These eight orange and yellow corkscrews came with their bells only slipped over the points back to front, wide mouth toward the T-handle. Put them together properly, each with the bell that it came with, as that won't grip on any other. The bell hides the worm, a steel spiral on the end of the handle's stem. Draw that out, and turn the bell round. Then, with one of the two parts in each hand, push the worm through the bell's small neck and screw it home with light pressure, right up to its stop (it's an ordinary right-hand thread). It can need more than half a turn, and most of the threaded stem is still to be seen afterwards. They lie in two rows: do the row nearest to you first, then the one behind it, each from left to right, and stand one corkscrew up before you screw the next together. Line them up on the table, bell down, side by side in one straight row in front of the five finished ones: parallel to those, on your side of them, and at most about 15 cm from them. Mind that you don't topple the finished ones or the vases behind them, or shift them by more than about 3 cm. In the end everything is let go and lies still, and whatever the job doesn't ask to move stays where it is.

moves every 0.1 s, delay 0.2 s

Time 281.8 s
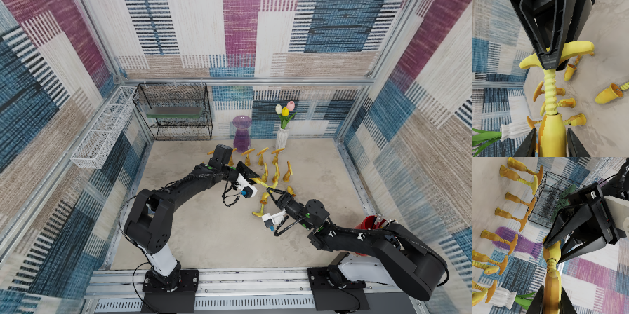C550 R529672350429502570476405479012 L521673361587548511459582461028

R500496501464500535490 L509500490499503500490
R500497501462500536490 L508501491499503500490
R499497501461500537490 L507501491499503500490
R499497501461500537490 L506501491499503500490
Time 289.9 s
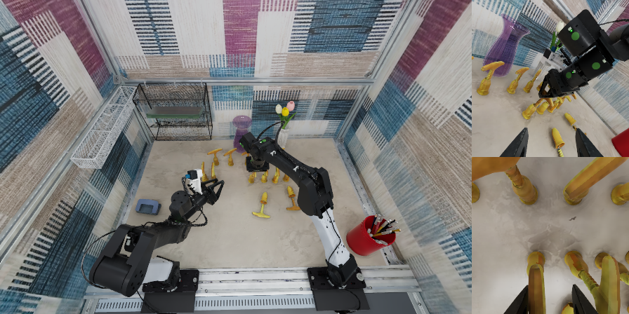C550 R524696393504594532600496500038 L483671361568502574562444445044

R501466433496512508500
R502478431494515509500
R503506437492518510500
R504529440490519510500
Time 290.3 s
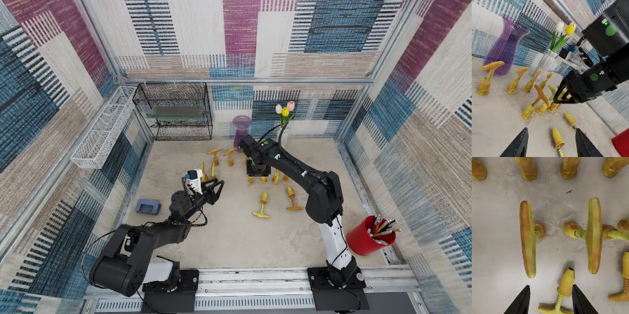C550 R524688375505596529600497493038 L483671361568502574562444445044

R507544444489516508500
R506545450490514506500
R500525469495510507500
R494507484499506507500
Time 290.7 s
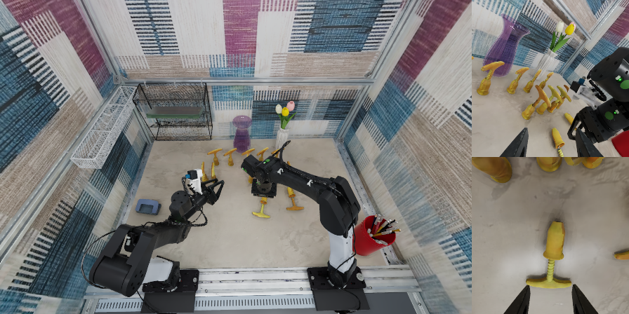C550 R531705354510599512597493479038 L483671361568502574562444445044

R489491497502504508500
R489486499503503507500
R491486498502502506500
R492486498502501506500
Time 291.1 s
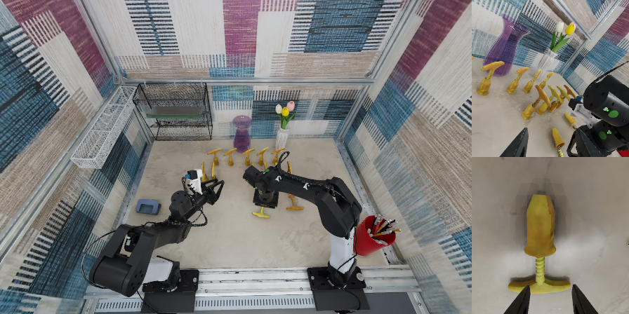C550 R532710351509599509597493475038 L483671361568502574562444445044

R492487498502501505500
R492487497502501505500
R494489497502501504500
R496493498
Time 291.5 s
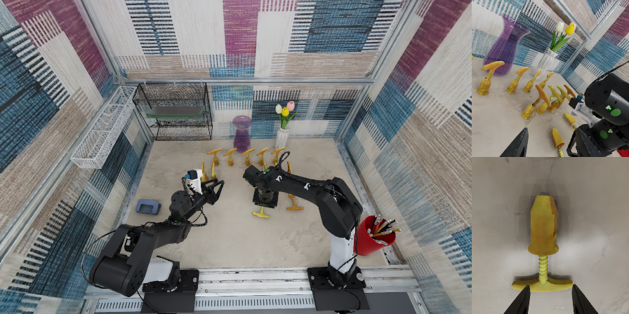C550 R531708351507599510596496474038 L483672361568502574562444445044

R499499499
R500502499
R501502499
R501502499
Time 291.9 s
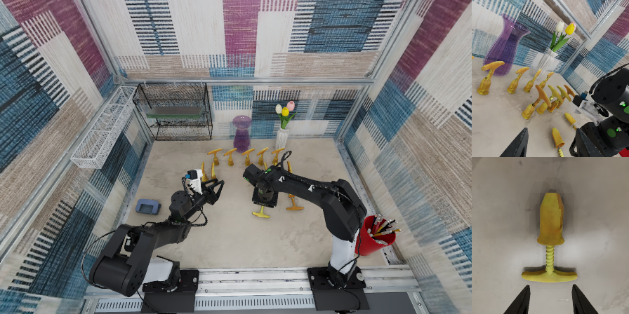C550 R530706351504599512596499473038 L483672361568502574562444445044

R501502500
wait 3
R497518507507500499500
R494534514515501499500
R497537511513501498500
R498531509510501498500
R498521512507501499500
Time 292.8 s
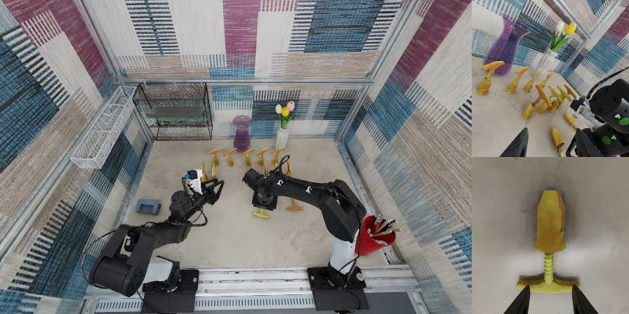C550 R530714350506598517597499474038 L483672361568502574562444445044

R499518510505501499500
R501517507503501499500
R503518505
R505517504501501497500
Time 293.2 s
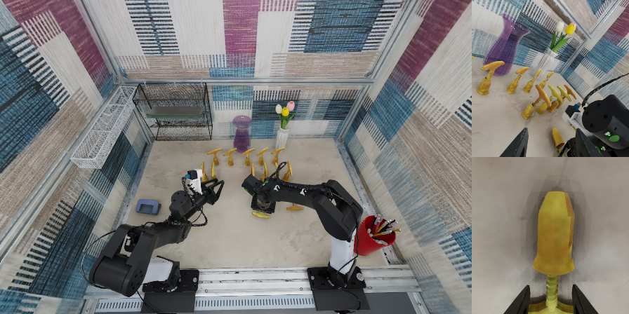C550 R529718351505597522596501474038 L483672361568502574562444445044

R506515503500501497500
R506514503500501497462
R506514503500501497462
R505514502500501497485
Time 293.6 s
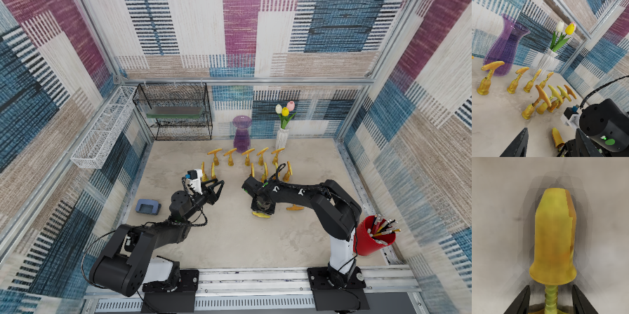C550 R529720351505597522596501474027 L483672361568502574562444445044

R505514501499501497491
R505514501499501497491
R505514501499501497491
R505514501499501497491
R505514501499501497491
R505514501499501497491
R505514501499501497491
R505511494499502497491
R505508488498503496491
R502503478498503496491
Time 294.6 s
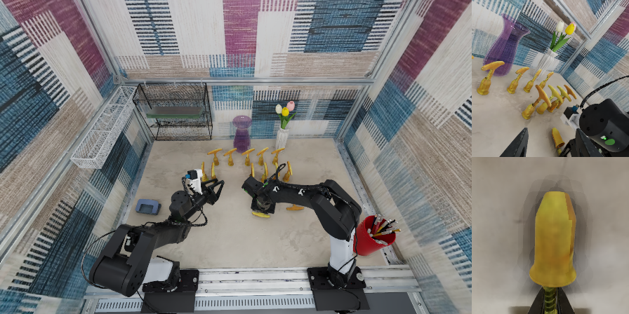C550 R529720352505597523596501473010 L483672361568502574562444445044

R499498468497502496491
R498491460496500496491
R502483458494499495491
R500467476498503499491
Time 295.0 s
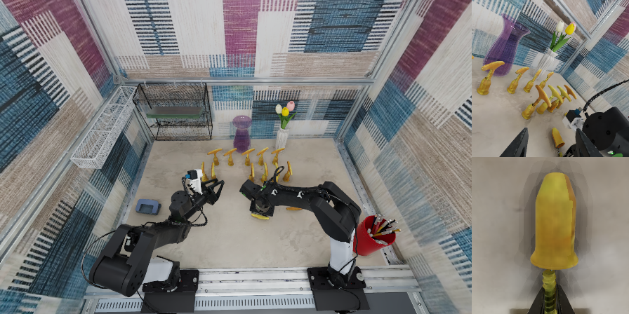C550 R527719346508597524596499473010 L483672361568502574562444445044

R495451496504506504491
R478435523513513517491
R463425542521517526491
R456424556527522534491
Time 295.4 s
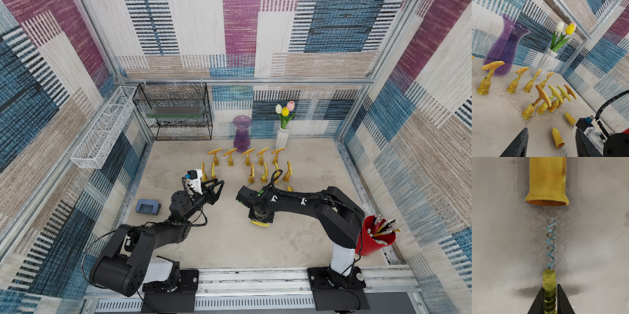C550 R525711341507597524595501470010 L483672361568502574562444445044

R454427566530527539491
R454428570530529543491
R455425574530530546491
R455425567528526545491
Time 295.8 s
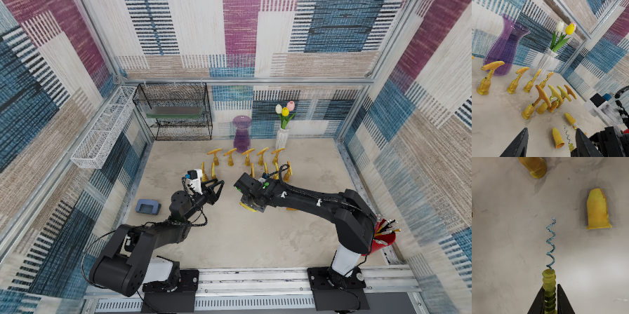C550 R514696353487589544584533457010 L483672361568502574562444445044

R454429558525522543491
R458445539519515534491
R462461524513509525491
R473474512509505515491
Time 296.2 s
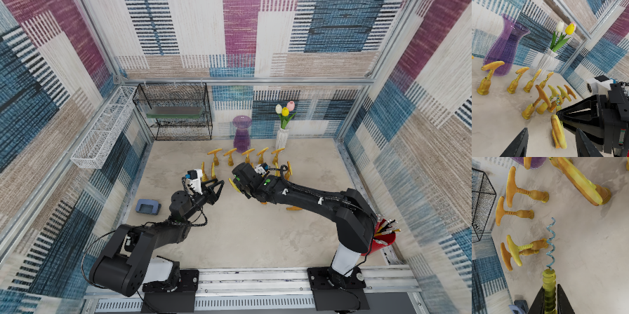C550 R500680371469565569550573453010 L483672361568502574562444445044

R477478503507501510491
R484479503506501507491
R490480506505501506491
R493481508505502505491
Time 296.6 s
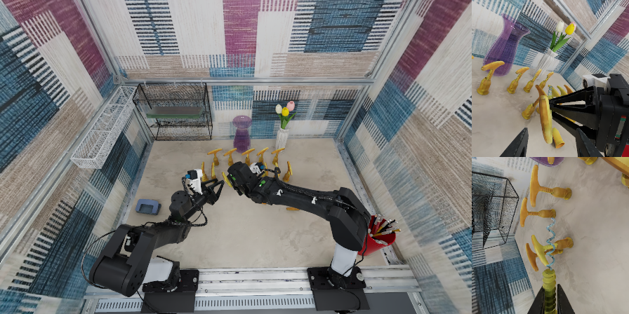C550 R494678371465560572543579455010 L483672361568502574562444445044

R494482508505502505491
R494482508504502505491
R494483507504501504491
R495485506504501504491
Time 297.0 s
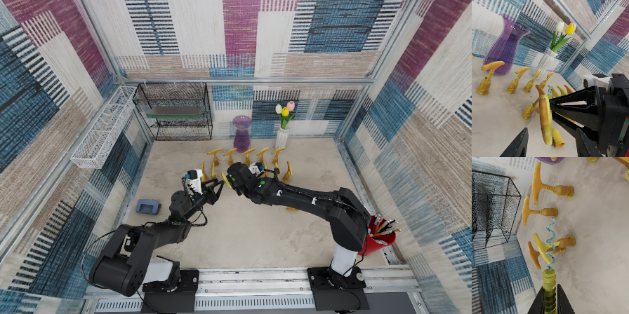C550 R494678371464559573541580456010 L483672361568502574562444445044

R497492504503501502491
R499498502
hold
hold
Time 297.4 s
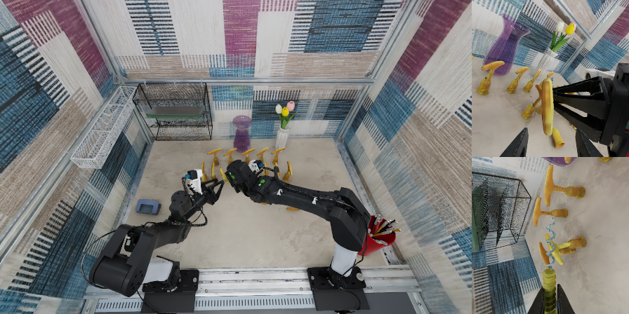C550 R493674373464555575538583458010 L483672361568502574562444445044

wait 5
R496500495500498500491
R492500490500497500491
R486500484500495500491
R483500479500494500491
R485500481500494500491
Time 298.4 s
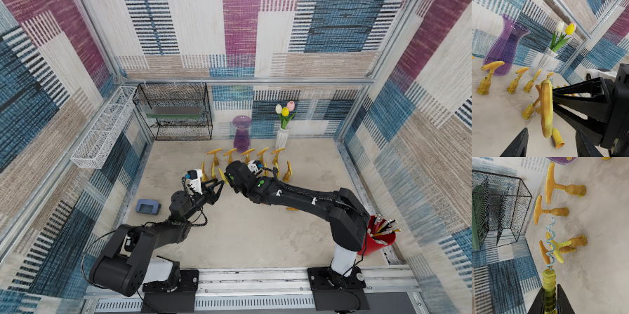C550 R491674371462555574539583459010 L483672361568502574562444445044

R487500484500495500491
R491501488499496500491 L500499501500500500460
R491501489499496500491 L500499501500500500460
R493501492499496500491 L500499501500500500478
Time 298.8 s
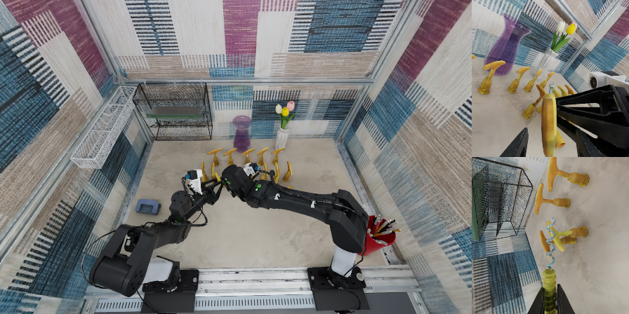C550 R488673368460554574540583461010 L483672361567503574562444445033

R494501493498496500491 L502498499501502500489
R494501494498496500491 L501498499501501500489
R494501494498496500491 L502498499501501500489
R494502494499496500527 L501498500
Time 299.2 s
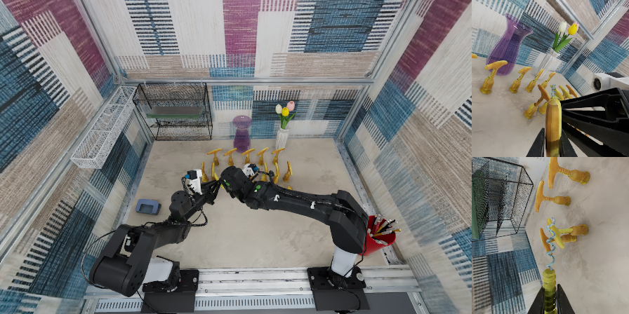C550 R487673367460554574540583461010 L482672361567503575563443446012

R495502494499497501527 L501498500
R496501495499498500521 L501498500
hold
hold
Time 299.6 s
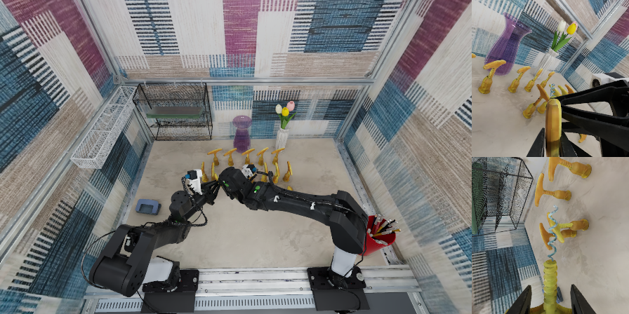C550 R486673365458555572541583461036 L482672361567503574562443446012

R502502501
R515499489500500495500
R528496476500499490500
R542508475499497479500
R552517479500495470500
R564535492499494460518 L500499501490499488490
R575552499498494452518 L501500500479498476490
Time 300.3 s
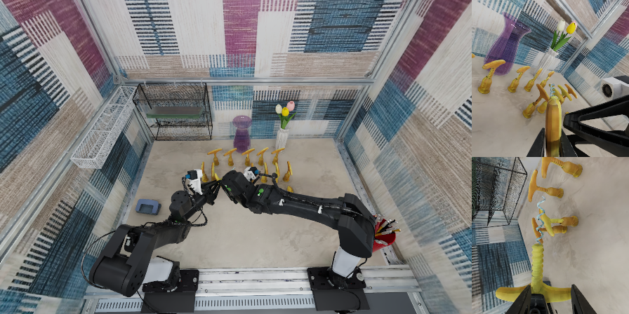C550 R491674358460561569553577463036 L483672361568503574562444445012

R583559502496492447509 L505500497464498458490
R587560507494491446500 L508501495453498445490
R583558507492491450500 L510501493445498437490
R578558506490491453500 L511502492440498434490
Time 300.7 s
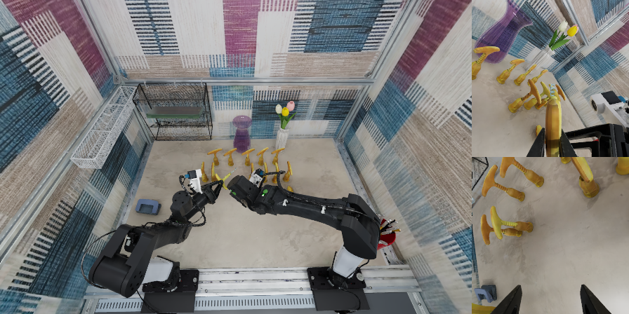C550 R508688357482576562583545468054 L486671359570502572541417463012

R566549503491493462500 L510504491445498440490
R555538503492496470500 L508505491450498448490
R540521502496499480500 L503507494465498465490
R530511501499501486500 L499507496477497478490
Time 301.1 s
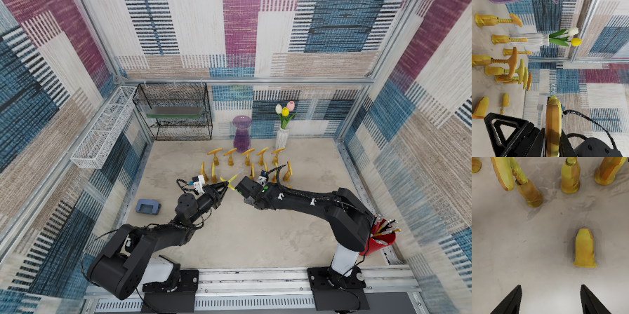C550 R524704358505585552596510474054 L492671356572500570488401513012

R525505501500502490500 L496509498486497488490
R523504501501503491500 L495509498491497494490
R523504500501503492500 L495508499494497496490
R523504501501504492500 L495508499495497498490
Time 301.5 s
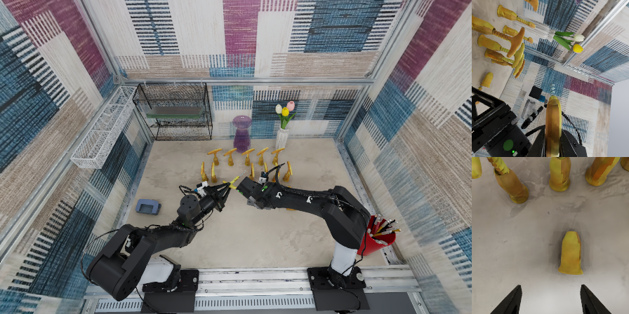C550 R525705358508586551597505476054 L493671355572500570473408528012

R519503501500503493500 L495508499496497498490
R512499502501502496500 L495508499496497499490
R506498501 L496507499497498499490
R502499500 L497503500
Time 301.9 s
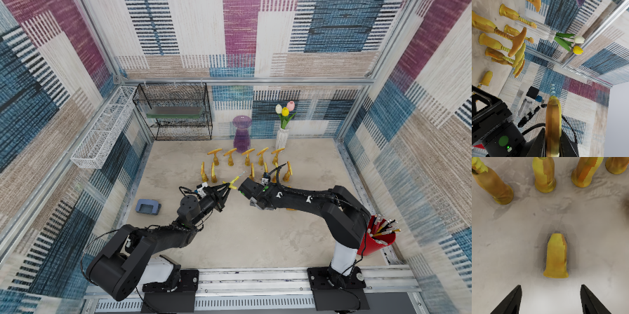C550 R530707358514585551597499474054 L492671355571501571471409530012

hold
R499498500
R499498500
R499498500
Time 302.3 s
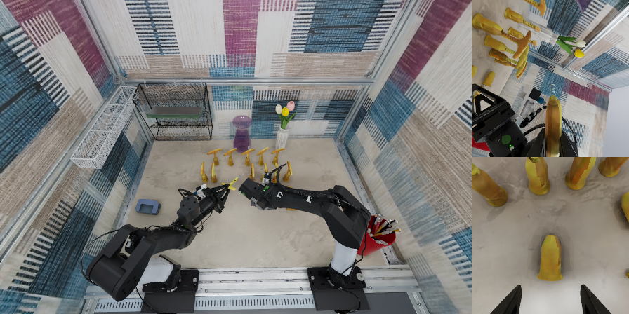C550 R531707358516584551596498474054 L492673355570502571470410532012

R499498500
R499498500
R498498500
R498498500
R498498500
R498498500
R498498500
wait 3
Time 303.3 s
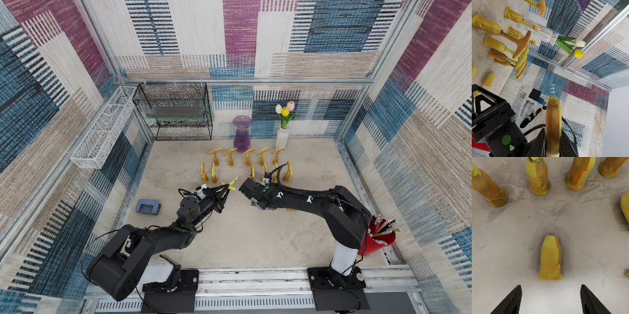C550 R531706358516584551596498474054 L492672355570502571470410532012

R499513514503502502500
R499526527506503503500
R503535527505503501500
R507541521502502498500
R506534511500501496500
R505525507500501497500
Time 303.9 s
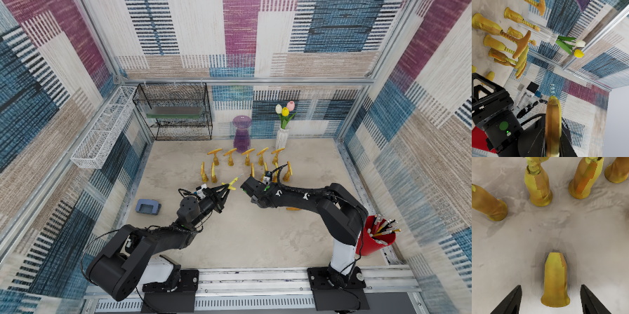C550 R532713364515583554596502470054 L492672355570502571470410532012

R504517505500500497460
R505515503499500497460
R505514501499500496466
R505514500498500496472
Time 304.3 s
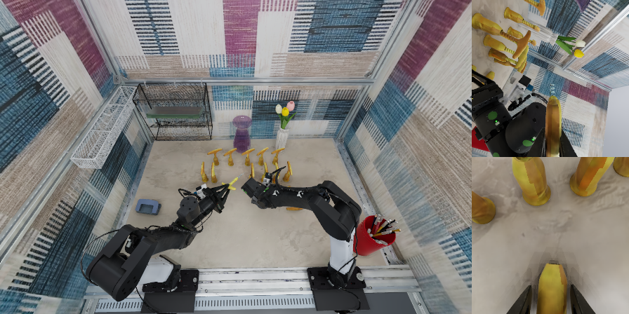C550 R533716366515582555595502470029 L492672355570502571470410532012

R505514499498500496472
R505514499498500496472
R505514499498500497490
R505514497497500497490
